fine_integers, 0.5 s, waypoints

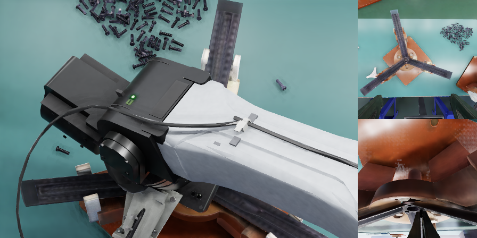R 229 12 94, 36 -13 -92, 32 95 -1, 5. L 272 351 316, 48 -2 -88, 0 -100 2, 92. Camera -95 -25 836, 45 6 -89, 16 -99 1
22859,1186,9423,4506,27200,-1054,499,27214,35050,31573,30222,148,7713,9220

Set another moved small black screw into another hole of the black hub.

22858,1136,9540,4506,26742,-1176,1999,27228,35050,31582,30220,148,7724,9220
